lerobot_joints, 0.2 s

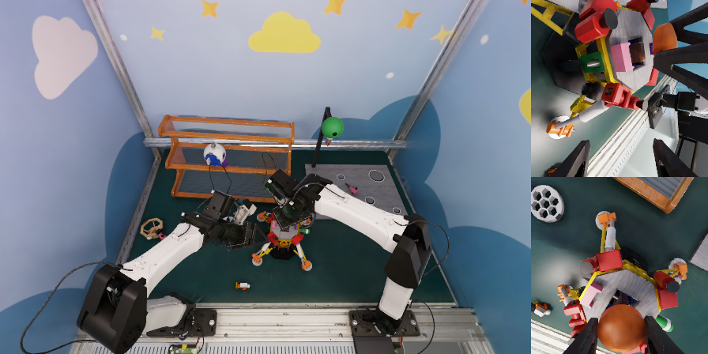R joints 50 103 97 -67 7 23, 268 -9 172, 24 11 -96, 44 -90 1, 41. L joints -26 72 45 -32 43 -26, 202 77 153, 4 -77 -63, -24 -62 75, 59. Camera -138 74 882, 64 -2 -77, 0 -100 2
{"right_j1.pos": 50.2, "right_j2.pos": 103.4, "right_j3.pos": 96.9, "right_j4.pos": -67.4, "right_j5.pos": 6.5, "right_j6.pos": 23.0, "right_grip.pos": 44, "left_j1.pos": -26.1, "left_j2.pos": 72.2, "left_j3.pos": 45.1, "left_j4.pos": -31.8, "left_j5.pos": 42.8, "left_j6.pos": -25.9, "left_grip.pos": 63}

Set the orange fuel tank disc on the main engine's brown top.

{"right_j1.pos": 50.4, "right_j2.pos": 103.4, "right_j3.pos": 95.2, "right_j4.pos": -65.3, "right_j5.pos": 6.8, "right_j6.pos": 24.0, "right_grip.pos": 30, "left_j1.pos": -26.1, "left_j2.pos": 72.2, "left_j3.pos": 45.1, "left_j4.pos": -31.8, "left_j5.pos": 42.8, "left_j6.pos": -25.9, "left_grip.pos": 64}
